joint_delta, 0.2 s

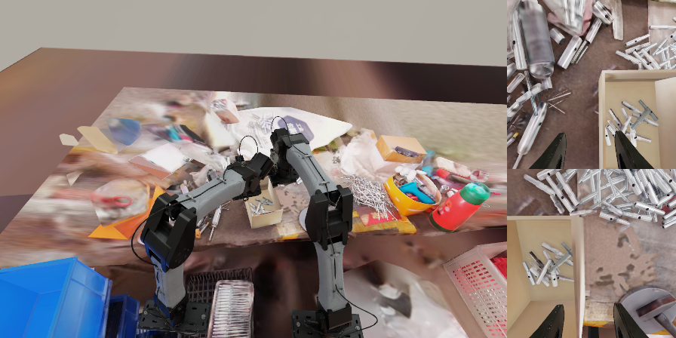R joints 19 125 121 -77 0 1, 432 -80 131, 14 5 -99, 31 -95 0, 44. L joints -33 106 86 -50 -25 -47, 393 59 132, 50 18 -85, 32 -95 -1, 45. Camera -116 -3 831, 66 3 -75, 6 -100 2

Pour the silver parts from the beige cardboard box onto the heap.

R502509508496500502499 L500502493510500500499
